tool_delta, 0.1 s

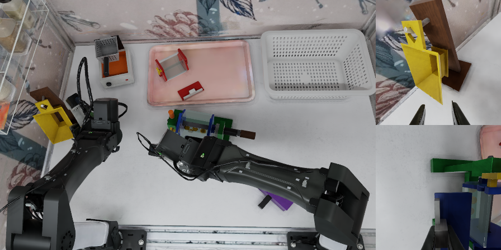R -58 765 246, -19 90 40, 21 -36 91, 14. L -404 763 346, -78 47 41, 59 34 74, 31. Camera 905, -8 91 40, 100 8 0

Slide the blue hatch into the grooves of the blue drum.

R504506499501502500486 L500500500500500500501
